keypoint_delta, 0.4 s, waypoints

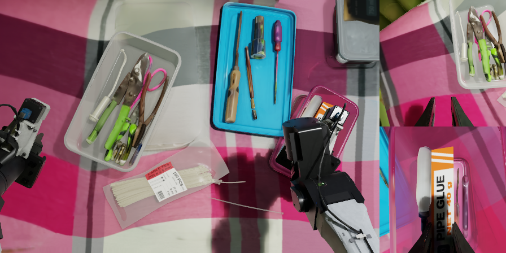R 240 810 81, 25 88 40, 86 -2 -51, 27. L -283 700 89, 10 82 57, 86 21 -46, 23. Camera 861, 0 99 15, 100 0 0

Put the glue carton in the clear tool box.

R498476510508501494494501502 L500500500496499502504501498
